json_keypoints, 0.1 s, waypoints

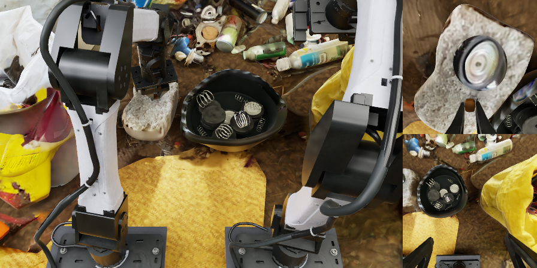R 272 -217 362, 47 -1 -88, 1 -100 1, 92. L 394 114 94, 18 7 -98, 33 -94 0, 13. Camera -250 -2 754, 62 0 -79, 0 -100 1
{"right": {"points": [216.1, -216.7, 467.6, 271.7, -161.6, 360.9, 272.9, -273.4, 362.3]}, "left": {"points": [372.2, 105.7, 211.3, 399.5, 98.1, 93.5, 388.6, 129.1, 93.6]}}

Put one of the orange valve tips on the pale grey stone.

{"right": {"points": [216.1, -216.6, 467.8, 271.8, -161.5, 361.1, 272.9, -273.3, 362.6]}, "left": {"points": [376.7, 101.9, 217.9, 410.2, 76.3, 99.9, 386.0, 144.2, 100.3]}}
